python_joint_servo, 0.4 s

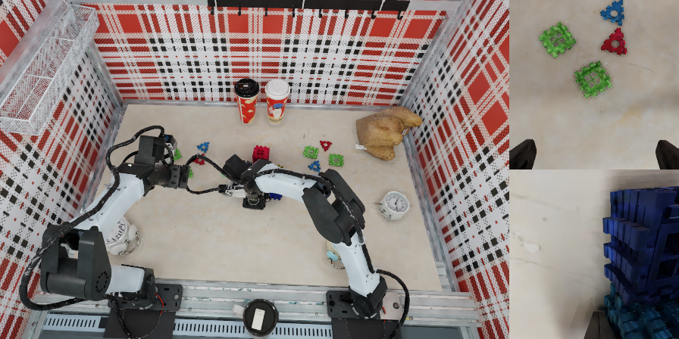R joints 49 124 90 -46 15 -37, 321 5 14, 29 -4 -96, 95 -9 29, 0. L joints -6 76 51 -30 0 0, 339 266 122, 55 -6 -83, -11 -99 0, 92. Camera -169 -8 942, 54 2 -84, 4 -100 0
right.servo_j([0.854, 2.170, 1.565, -0.803, 0.255, -0.637])
right.gripper.move(0.000)
left.servo_j([-0.108, 1.332, 0.890, -0.532, -0.005, 0.006])
left.gripper.move(0.092)

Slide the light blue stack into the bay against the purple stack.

right.servo_j([0.887, 1.968, 1.650, -1.042, 0.255, -0.547])
